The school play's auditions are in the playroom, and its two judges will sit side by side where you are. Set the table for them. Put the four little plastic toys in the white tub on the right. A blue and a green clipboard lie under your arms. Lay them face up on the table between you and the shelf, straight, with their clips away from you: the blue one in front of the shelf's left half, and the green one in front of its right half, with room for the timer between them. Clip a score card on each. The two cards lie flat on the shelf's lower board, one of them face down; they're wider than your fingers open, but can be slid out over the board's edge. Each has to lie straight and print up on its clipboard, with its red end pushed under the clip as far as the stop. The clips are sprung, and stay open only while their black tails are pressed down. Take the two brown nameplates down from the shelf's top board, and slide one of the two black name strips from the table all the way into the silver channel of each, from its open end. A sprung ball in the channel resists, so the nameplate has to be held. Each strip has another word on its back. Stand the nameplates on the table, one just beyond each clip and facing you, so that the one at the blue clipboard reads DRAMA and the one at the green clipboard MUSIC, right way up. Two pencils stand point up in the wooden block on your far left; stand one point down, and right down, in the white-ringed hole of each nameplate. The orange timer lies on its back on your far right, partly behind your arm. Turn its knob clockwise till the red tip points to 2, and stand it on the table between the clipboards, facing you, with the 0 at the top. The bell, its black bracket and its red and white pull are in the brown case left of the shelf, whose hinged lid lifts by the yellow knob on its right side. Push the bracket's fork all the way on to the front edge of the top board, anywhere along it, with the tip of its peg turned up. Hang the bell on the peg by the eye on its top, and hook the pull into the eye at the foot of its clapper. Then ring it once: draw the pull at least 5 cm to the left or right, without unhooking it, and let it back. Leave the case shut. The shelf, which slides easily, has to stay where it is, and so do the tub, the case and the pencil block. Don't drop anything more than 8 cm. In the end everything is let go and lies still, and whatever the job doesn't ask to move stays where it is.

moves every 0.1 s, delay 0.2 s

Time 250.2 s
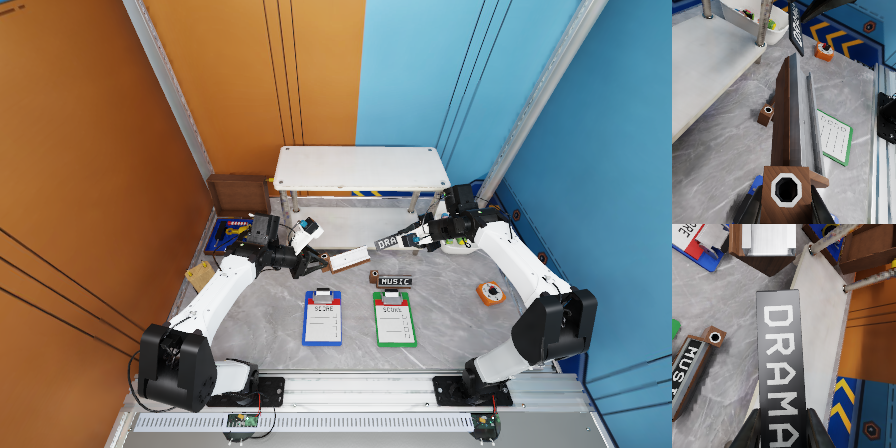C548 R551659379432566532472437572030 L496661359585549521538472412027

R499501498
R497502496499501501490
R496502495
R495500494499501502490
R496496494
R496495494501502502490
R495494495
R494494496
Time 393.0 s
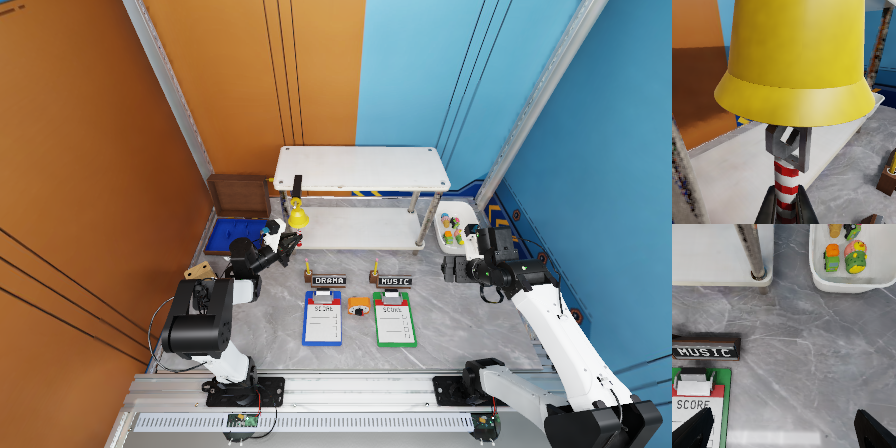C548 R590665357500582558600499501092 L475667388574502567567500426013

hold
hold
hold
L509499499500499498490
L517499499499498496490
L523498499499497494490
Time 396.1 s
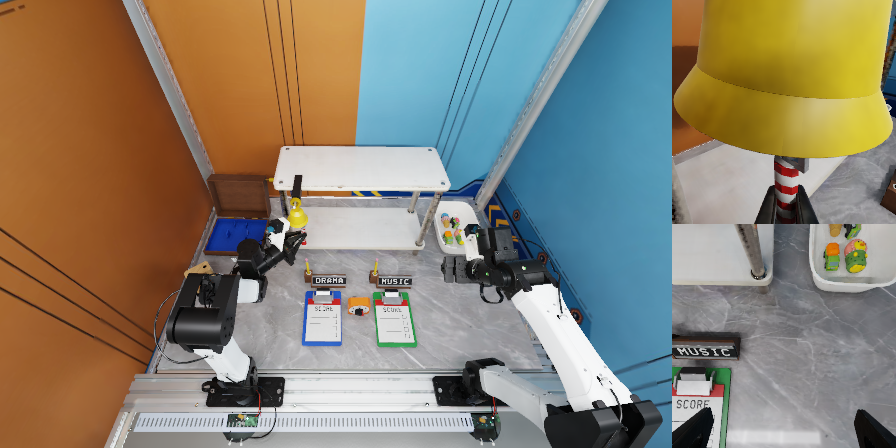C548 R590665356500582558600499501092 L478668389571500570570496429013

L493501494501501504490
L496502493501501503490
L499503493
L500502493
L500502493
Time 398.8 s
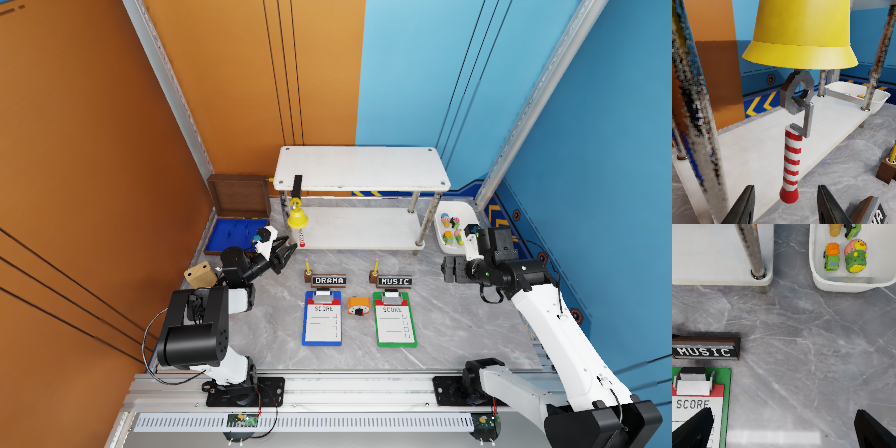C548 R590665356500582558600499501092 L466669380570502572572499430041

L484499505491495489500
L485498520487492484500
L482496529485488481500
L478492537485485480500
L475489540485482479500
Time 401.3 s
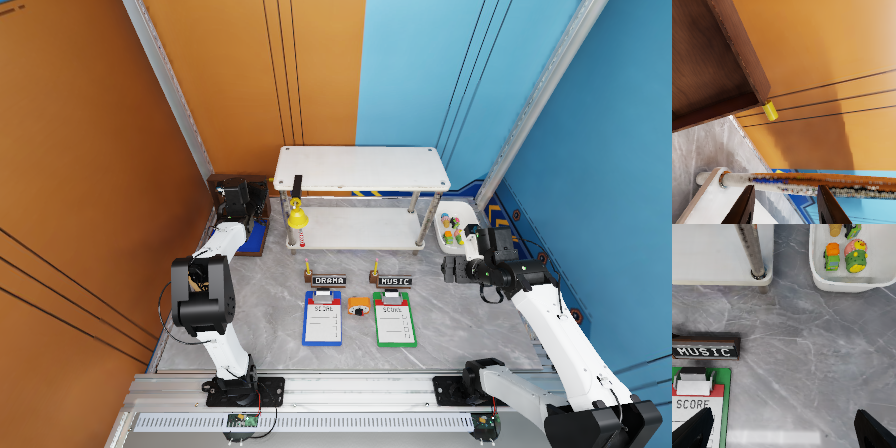C548 R590665356500582558600499501092 L440656429509533594534410528041

L503526527481482481500
L503530526483484484500
L502531520486488489500
L500531517489491493500
L499526515492494496500
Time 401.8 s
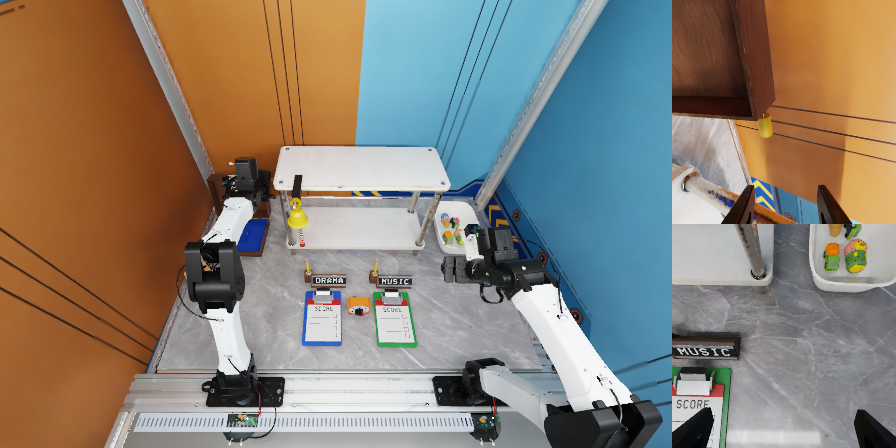C548 R590665356500582558600499501092 L441657441502547588508412547041

L499521516496495498500
L500518515497496499500
L500517514498497500500
L500514515499497500500
L501514515499497500500
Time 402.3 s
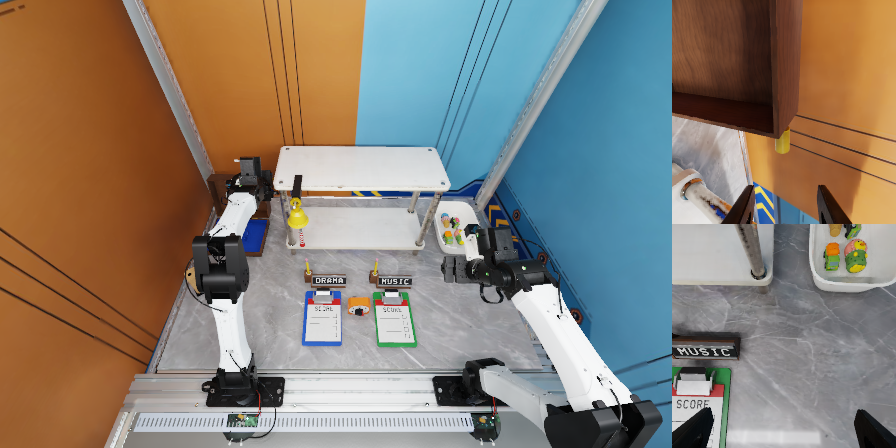C548 R590665356500582558600499501092 L441663445501553585502415553041

L501514515499497500500
L501513514
L501513511498497501500
L501512508
L501511507
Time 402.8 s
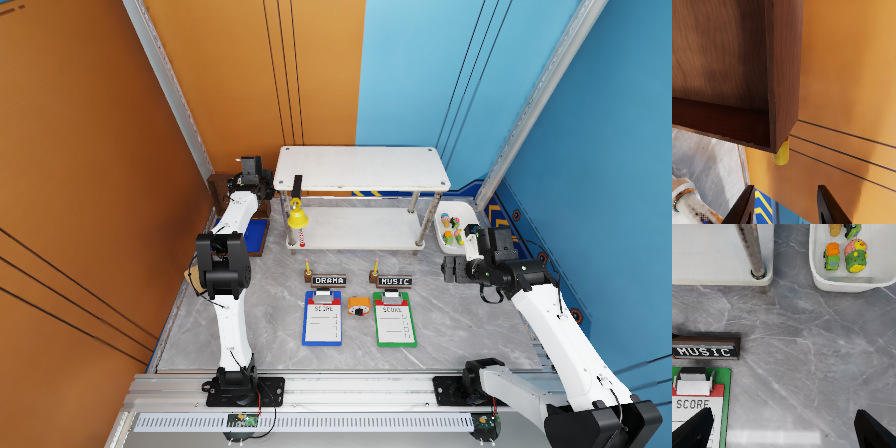C548 R590665356500582558600499501092 L441665448500553585501415553041

L502511506
L502510507
L502510505
L501508503
L499503501
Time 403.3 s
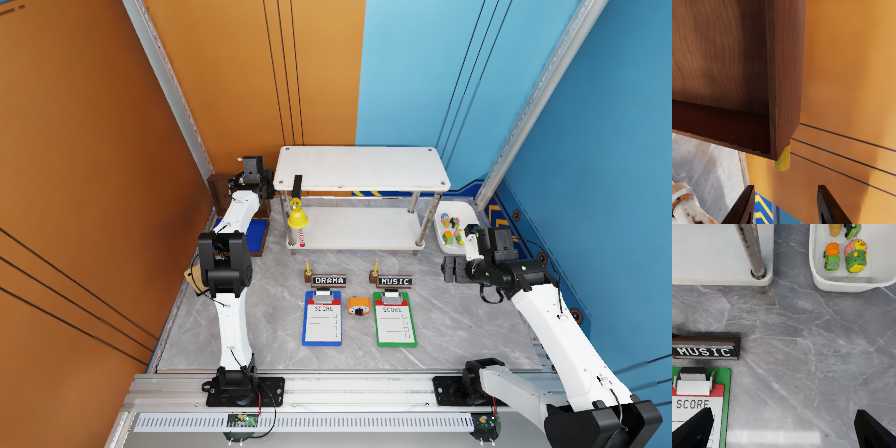C548 R590665356500582558600499501092 L441666449499554584501416554041

L498499501
L499498501
hold
hold
hold
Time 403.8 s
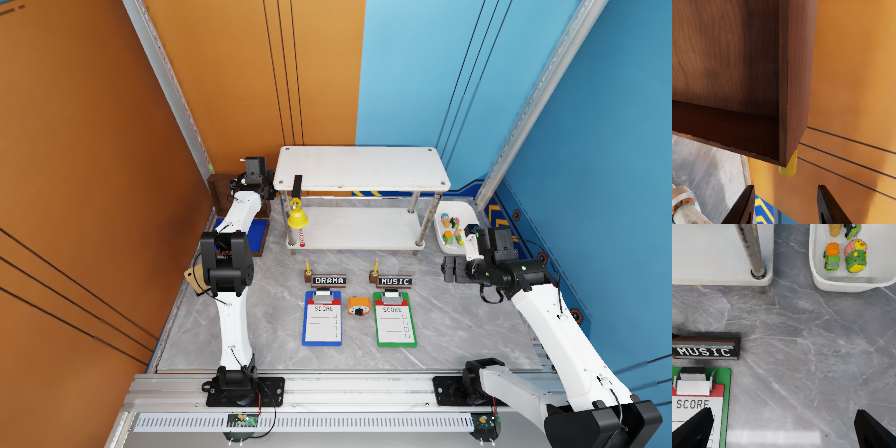C548 R590665356500582558600499501092 L441668450498555584501416555041

L500504506
L501507512
L502510516
L502513514500501499500
L502511511
L503506506
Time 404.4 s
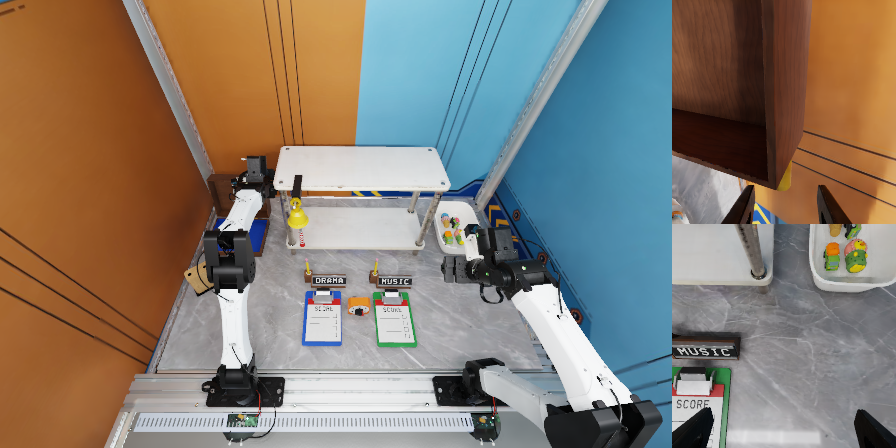C548 R590665356500582558600499501092 L441670454498554584501416554041

L503501506
L503500506
L503502508
L504506508
L504509506
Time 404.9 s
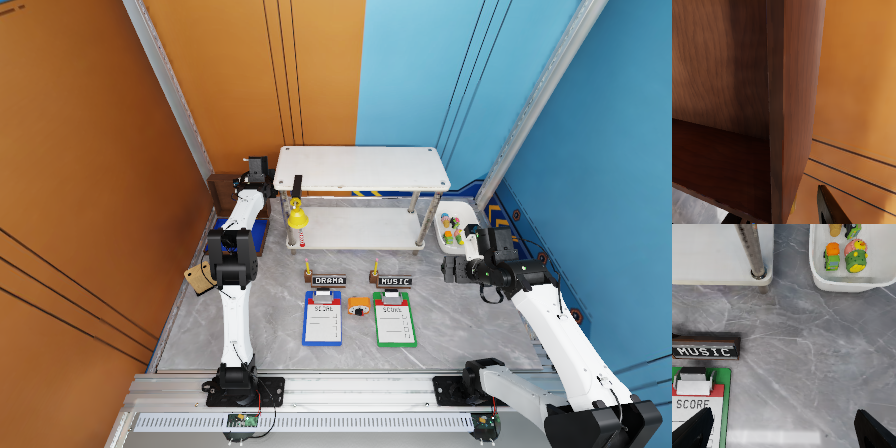C548 R590665356500582558600499501092 L441671457498553585500415553041

L504507503
L504504501
L504501500
L504500500
L504501500
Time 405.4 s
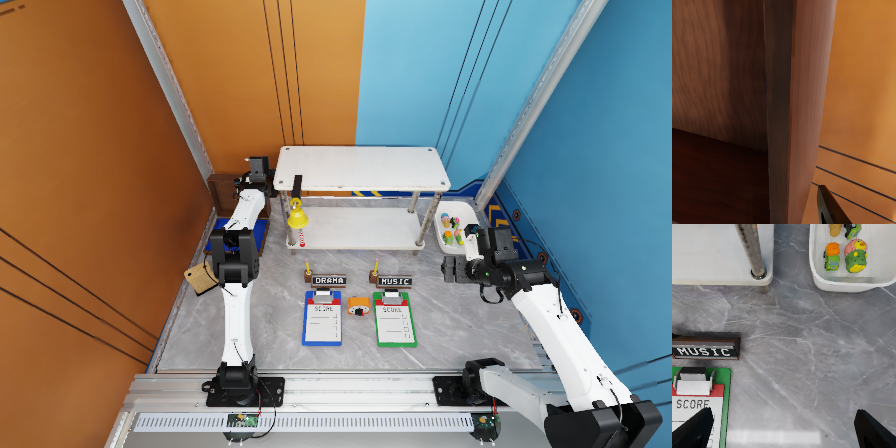C548 R590665356500582558600499501092 L441673459498554584500416554041

L504501500
L504501500
L503501500
L502501499
hold
hold
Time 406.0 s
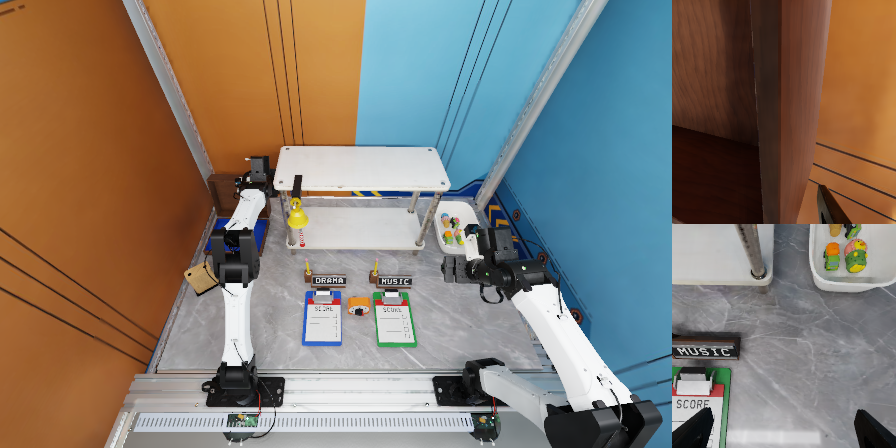C548 R590665356500582558600499501092 L442673459498554584500416554041

hold
L500501500499500500468
L500501500499500500468
L500501500500500500484
L500501500500500500495
L500501500500500500495
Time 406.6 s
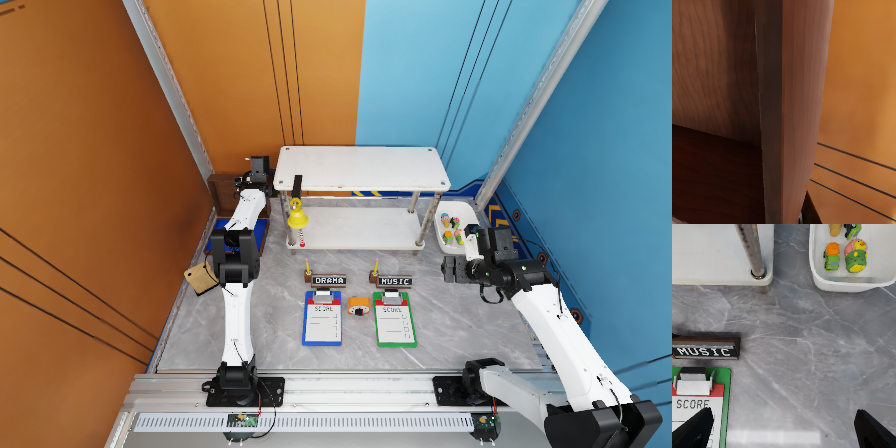C548 R590665356500582558600499501092 L442673459498554584500416554015

L500500500500500500495
L499495489500500500505
L499490477
L499487465
L498485456
L497488453497500500500
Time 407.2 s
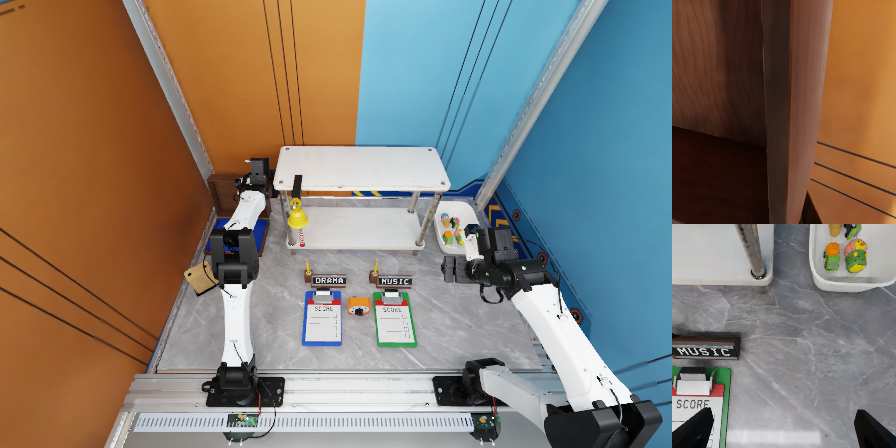C548 R590665356500582558600499501092 L442672457498552586501414552016

L497491455
L497495455
L497498455
L498501455
L498504456
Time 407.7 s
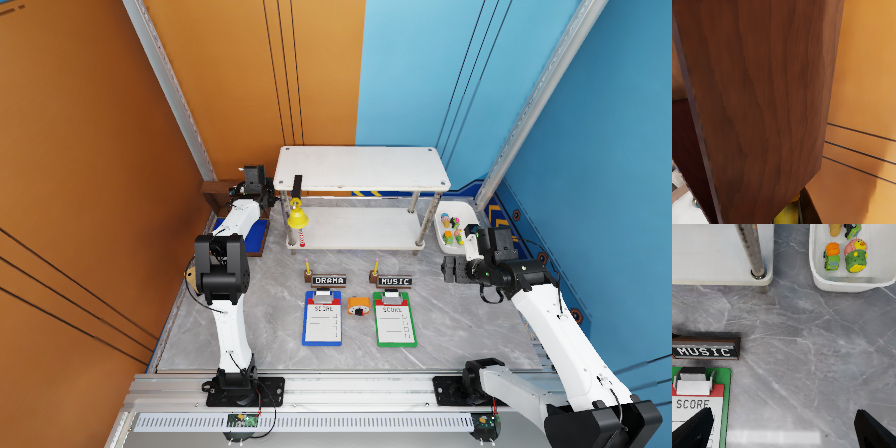C548 R590665356500582558600499501092 L442669442498553585501415553016

L498507457
L498509458
L498513460
L498515461
L498518464
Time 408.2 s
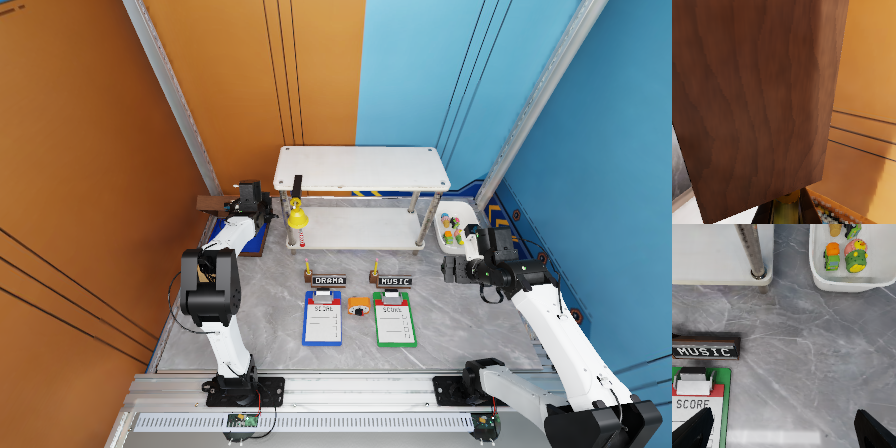C548 R590665356500582558600499501092 L441673424498554584501416554016

L499520465
L499522468
L499524470
L499526473
L499526476
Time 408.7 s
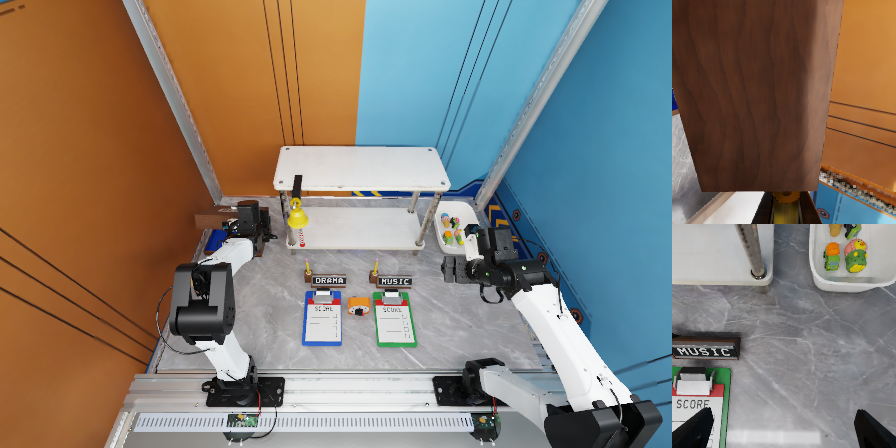C548 R590665356500582558600499501092 L441681413498555584500416555016

L499522481
L500513488505501500500
L500506494507501500500
L500500497506500500500
L499503497505500500500
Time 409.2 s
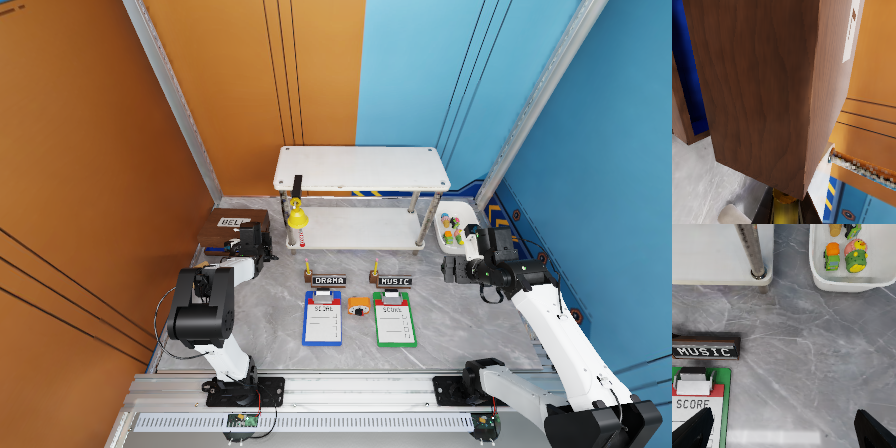C548 R590665356500582558600499501092 L441694403498558582501418558016

L499504497503500500500
L498506496
L499507496
L499506497
L499505497
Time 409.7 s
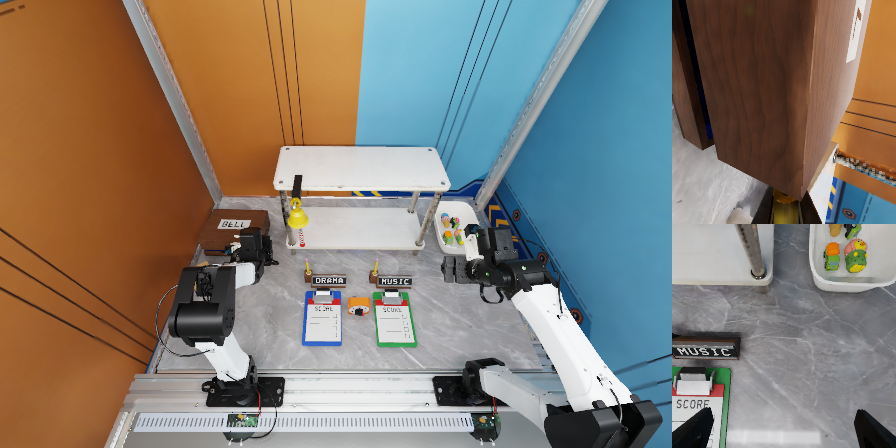C548 R590665356500582558600499501092 L441698402498556583501417556016

L498505497503500500500
L498502498503500500500
L498500498503500500500
L499499498
L499499498
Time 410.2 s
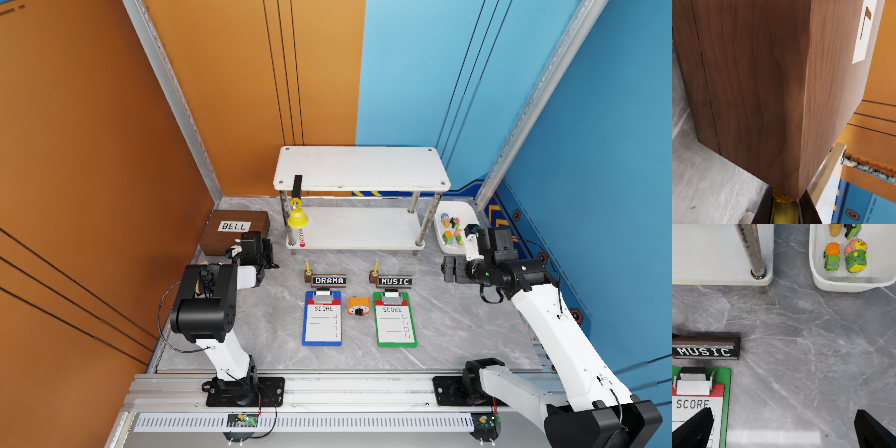C548 R590665356500582558600499501092 L441700401498555583501417555016

hold
L500499498
hold
hold
hold
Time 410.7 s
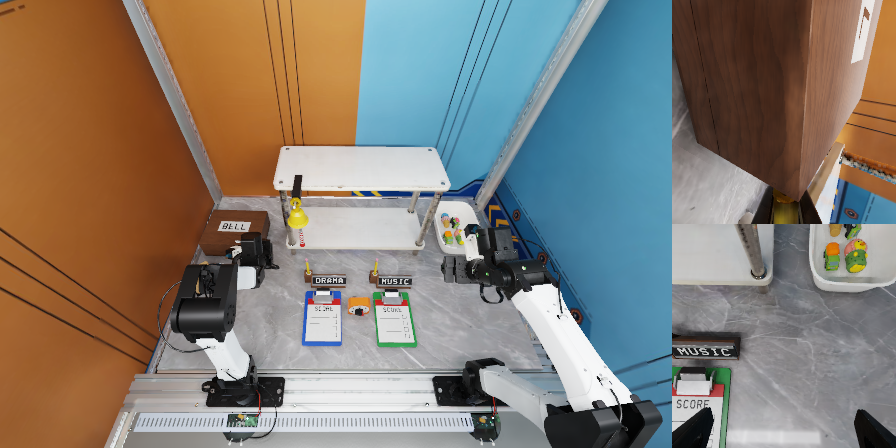C548 R590665356500582558600499501092 L441700401498554584501416554016

hold
hold
L499500499500500500540
L499500499500500500540
L499499500500500500533
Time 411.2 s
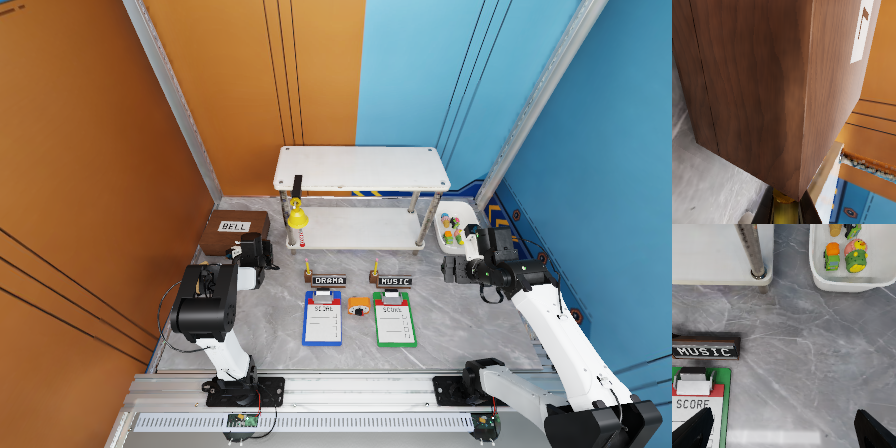C548 R590665356500582558600499501092 L441700401499554584501416554031

L498497501501500501510
L497497502501499501505
L496497503
L497493497
L498489490
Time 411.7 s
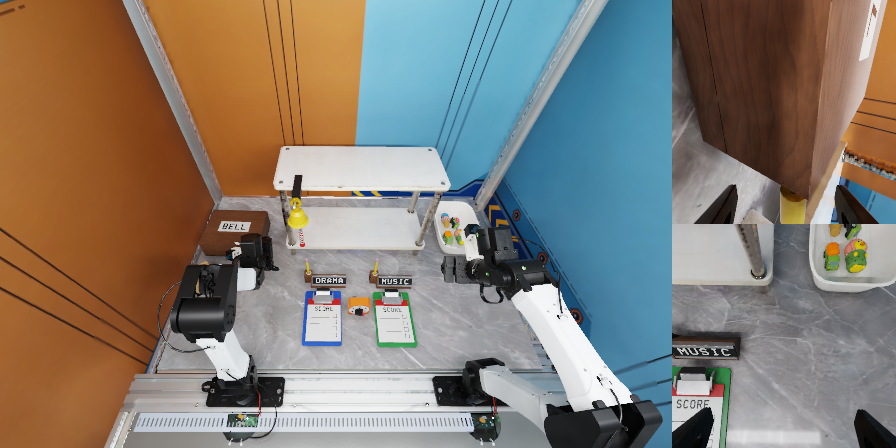C548 R590665356500582558600499501092 L441701400499554584501416554064

L499481475
L499474463
L500470454
L500470451
L500486464496500501500
